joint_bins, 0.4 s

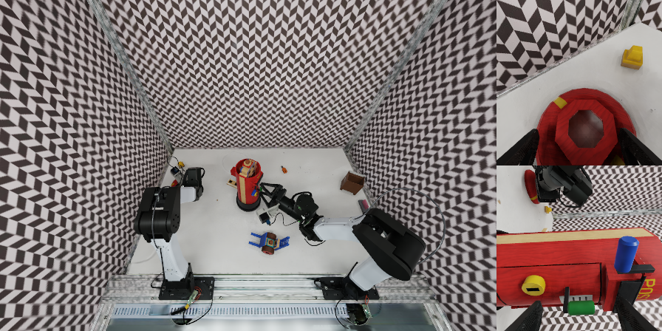R joints 39 97 33 65 -13 -90, 325 12 180, 61 79 0, 0 0 100, 71. L joints 1 112 56 13 -42 -33, 443 429 44, 51 68 -52, 80 -60 -2, 77. Camera -44 66 797, 63 1 -78, 0 -100 -1

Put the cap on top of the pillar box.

128 128 128 128 128 128 201 130 132 130 131 130 130 217
